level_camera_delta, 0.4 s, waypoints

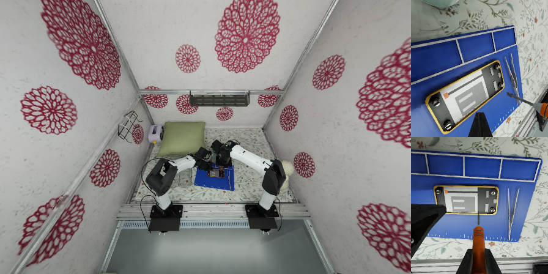R 121 745 376, -3 100 5, 100 3 -8, 14. L 56 820 394, 63 78 5, 74 -58 -36, 0. Camera 887, 1 75 66, 100 -1 0

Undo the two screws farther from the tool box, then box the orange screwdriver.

R508511490492498496486 L500501500500500500500
